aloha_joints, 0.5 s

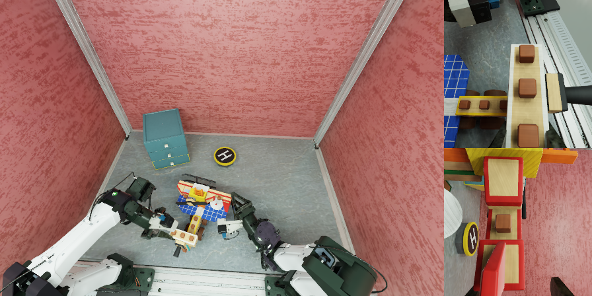R joints 47 79 8 74 13 -93, 262 -79 180, 82 56 4, -6 2 100, 58. L joints -19 63 49 -69 50 82, 122 128 175, -20 -75 -64, -97 25 1, 31. Camera -78 -48 896, 63 3 -77, 6 -100 1
[-0.331, 1.100, 0.849, -1.210, 0.873, 1.438, 0.33, 0.826, 1.376, 0.133, 1.292, 0.230, -1.615, 0.62]

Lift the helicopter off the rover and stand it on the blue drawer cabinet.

[-0.305, 1.301, 0.989, -1.192, 0.867, 1.492, 0.00, 0.415, 1.442, 0.163, 1.281, -0.332, -1.606, 0.62]
